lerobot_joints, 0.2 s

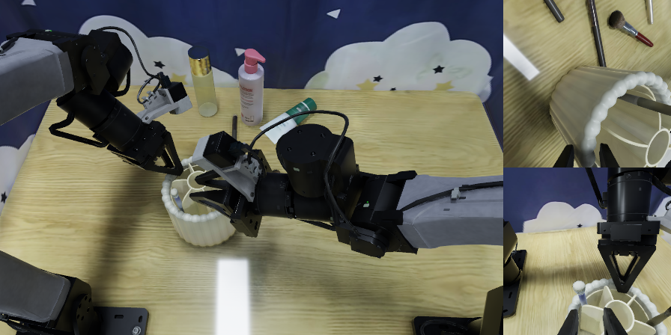R joints 64 88 45 26 -12 -7, 167 118 176, 22 92 -31, 97 -22 4, 23. L joints -9 87 63 -65 34 23, 239 184 117, -8 -53 -84, -50 -71 50, 24. Camera -73 36 616, 53 2 -85, 3 -100 -1
{"right_j1.pos": 63.9, "right_j2.pos": 88.3, "right_j3.pos": 44.5, "right_j4.pos": 26.0, "right_j5.pos": -11.9, "right_j6.pos": -7.3, "right_grip.pos": 25, "left_j1.pos": -8.9, "left_j2.pos": 87.2, "left_j3.pos": 63.1, "left_j4.pos": -65.4, "left_j5.pos": 33.6, "left_j6.pos": 23.0, "left_grip.pos": 26}

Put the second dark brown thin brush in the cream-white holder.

{"right_j1.pos": 63.1, "right_j2.pos": 83.0, "right_j3.pos": 49.0, "right_j4.pos": 9.3, "right_j5.pos": -6.5, "right_j6.pos": 1.6, "right_grip.pos": 32, "left_j1.pos": -8.9, "left_j2.pos": 87.2, "left_j3.pos": 63.1, "left_j4.pos": -65.4, "left_j5.pos": 33.6, "left_j6.pos": 23.0, "left_grip.pos": 21}
